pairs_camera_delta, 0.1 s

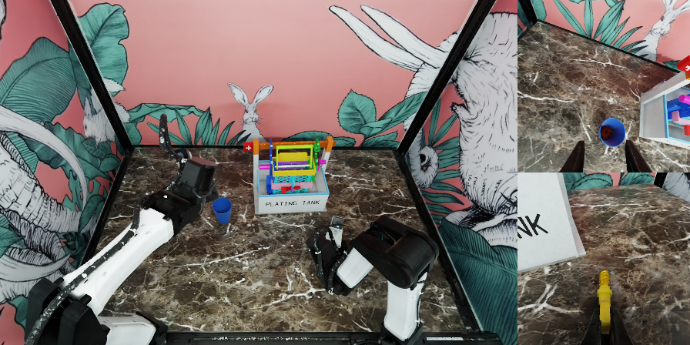R 240 204 967, 28 -40 87, 95 24 -19, 7. L -163 35 807, -9 -20 98, 95 -32 2, 35. Camera 887, 1 -64 -76

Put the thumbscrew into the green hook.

R: position x=-1 y=-7 z=-7 rotation rx=+0.4 ry=-0.4 rz=+0.0 grip=-7 | L: position x=+0 y=+0 z=+0 rotation rx=+0.0 ry=+0.0 rz=+0.0 grip=+1
